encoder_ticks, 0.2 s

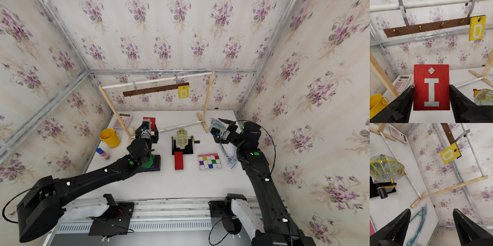R joints -5 58 48 -10 -35 -67, 335 -239 297, 82 49 -27, 48 -37 80, 78. L joints -46 76 40 34 -48 7, 351 124 281, 100 5 -1, 5 -99 -15, 63. Camera -56 -60 791, 64 -2 -77, -2 -100 1
1989,2703,2592,1935,1653,1289,78,1525,2911,2504,2438,1498,2132,63

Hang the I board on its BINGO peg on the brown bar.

1962,2699,2597,1825,1601,1161,80,1536,3035,2563,2772,1450,2287,52
